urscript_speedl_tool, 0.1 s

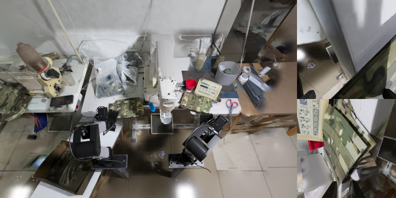R 336 929 473, -3 52 85, 7 85 -52, 22. L -258 988 475, 18 80 57, 25 -59 76, 92. Camera 985, -2 84 54, 100 3 0

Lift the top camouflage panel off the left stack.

speedl(in_tool([-0.020, -0.020, -0.078, -0.22, -0.05, 0.04]), a=5) # right
rq_move(195) # right
speedl(in_tool([-0.002, 0.005, 0.003, -0.02, -0.03, -0.01]), a=5) # left
rq_move(1) # left
